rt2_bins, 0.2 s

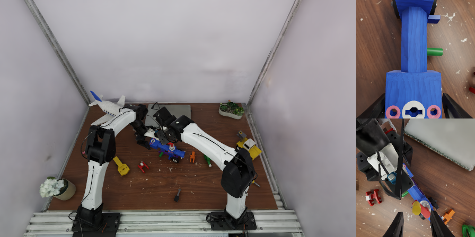R 337 -3 193, 42 23 -88, 49 -87 0, 37. L 383 85 57, -24 -45 -86, -91 42 3, 75. Camera -120 -53 896, 63 -1 -78, -1 -100 1

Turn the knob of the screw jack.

0 128 128 128 128 128 128 158 128 128 128 128 127 129 53
